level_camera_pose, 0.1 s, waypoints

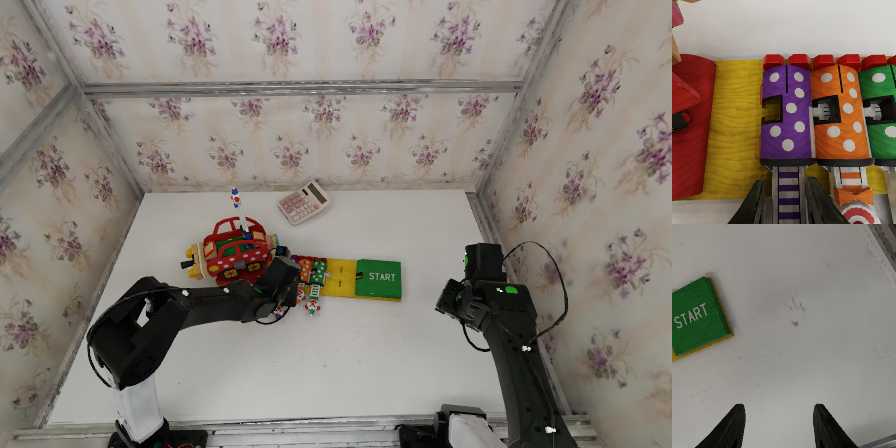R 268 716 368, 5 91 42, 88 16 -45, 50. L -136 852 498, 7 76 64, 99 1 -13, 30. Camera 878, 1 76 65, 100 -1 0
R567679342505591542588516455050 L466713374507576564599501487030

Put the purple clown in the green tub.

R567679342504591542588517455050 L466713374508576564599501487030
